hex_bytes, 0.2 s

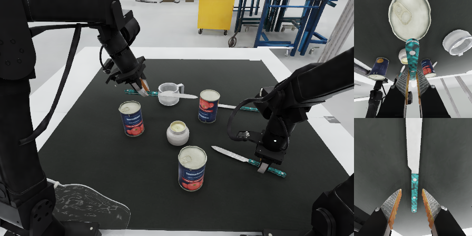R 256 468 334, 0 100 -3, 49 3 87, 41. L -100 313 495, 39 92 3, 13 -9 99, 12. Camera 491, 0 65 76, 100 0 0

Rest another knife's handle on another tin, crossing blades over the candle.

8017FD80A7F07FB8038A3800800800800800800FFF
